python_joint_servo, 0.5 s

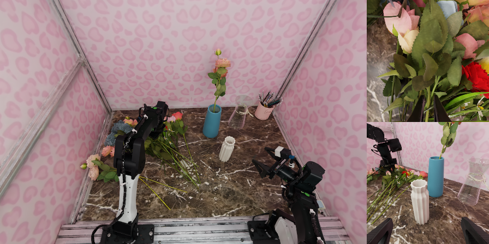R joints -31 43 15 12 -68 -15, 251 -273 205, 78 61 -9, 62 -79 0, 91. L joints -15 128 111 -65 -16 -72, 460 227 85, 20 23 -95, 85 -52 5, 14. Camera -96 71 876, 63 -1 -77, -3 -100 -1
right.servo_j([-0.542, 0.749, 0.268, 0.205, -1.194, -0.263])
right.gripper.move(0.091)
left.servo_j([-0.259, 2.237, 1.941, -1.138, -0.278, -1.265])
left.gripper.move(0.014)

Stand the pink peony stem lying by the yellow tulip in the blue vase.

right.gripper.move(0.092)
left.servo_j([-0.243, 2.241, 1.885, -1.070, -0.277, -1.244])
